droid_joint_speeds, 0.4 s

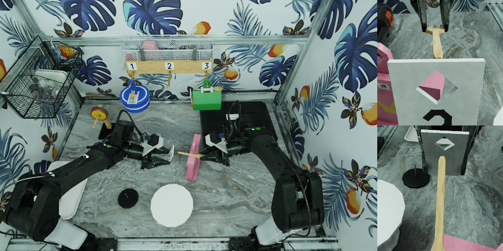R joints 8 90 67 -53 -67 -78, 281 -113 210, -4 93 -36, 100 5 3, 20. L joints -18 89 56 -10 60 40, 280 23 199, -1 -94 -35, -100 2 -1, 42. Camera -127 -58 898, 63 0 -78, -1 -100 0

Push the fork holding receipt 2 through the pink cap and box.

[0.10, -0.11, -0.02, 0.18, 0.20, 0.36, 0.90, 0.00, 0.00, 0.00, 0.01, 0.01, 0.00, 0.67]
